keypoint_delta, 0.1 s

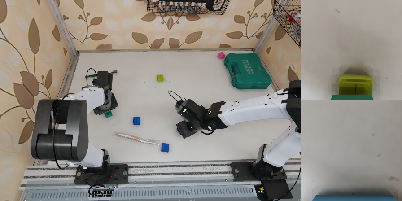R 155 730 376, -22 91 36, 85 0 52, 63. L -211 695 459, -19 90 38, 89 0 45, 31. Camera 748, 0 81 58, 100 0 0

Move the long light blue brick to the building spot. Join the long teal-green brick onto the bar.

R499499502536501523468500481 L501500500474500486529500515
